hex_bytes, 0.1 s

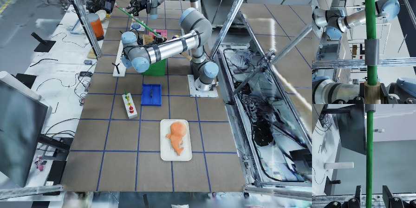R -203 595 1185, -72 3 -69, -4 -100 -1, 32. L 75 586 804, 75 1 66, 2 -100 0, 24. Camera 1014, 3 87 48, 100 -3 0

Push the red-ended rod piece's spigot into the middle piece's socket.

8038077C68008008009E3800800800800800800FFF
